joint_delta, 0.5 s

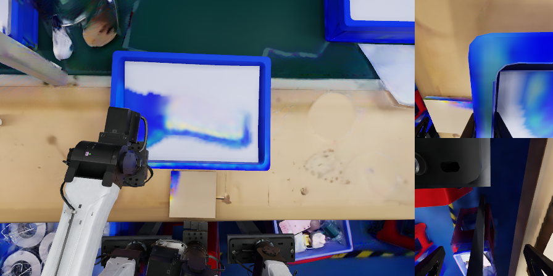R joints 78 83 40 -48 -2 -10, 35 14 21, -4 0 -100, 100 -3 -4, 95. L joints -7 94 72 -73 1 -95, 267 158 110, -8 0 -100, 100 -3 -8, 21. Camera 302 4 723, 6 -4 -100, 0 -100 4

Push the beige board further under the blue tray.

R500500498501500500501 L503534574428502501479
